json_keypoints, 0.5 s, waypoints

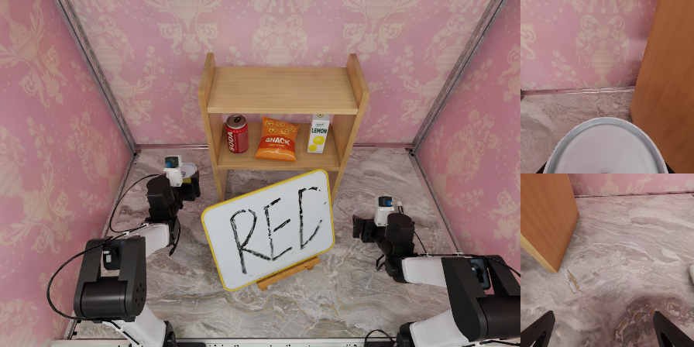R 372 -285 61, 87 6 -48, 3 -100 -5, 92. L 474 296 166, 97 -11 -23, -11 -99 4, 73. Camera -113 62 882, 63 0 -77, 0 -100 0
{"right": {"points": [267.4, -291.4, 118.9, 370.5, -228.8, 64.1, 374.2, -340.8, 58.2]}, "left": {"points": [358.1, 309.9, 193.1, 469.1, 250.0, 167.4, 479.1, 342.7, 163.8]}}

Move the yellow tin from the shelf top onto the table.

{"right": {"points": [267.5, -291.4, 119.0, 370.5, -228.8, 64.2, 374.3, -340.8, 58.3]}, "left": {"points": [390.5, 311.3, 159.4, 508.8, 269.3, 152.5, 511.6, 344.1, 152.1]}}
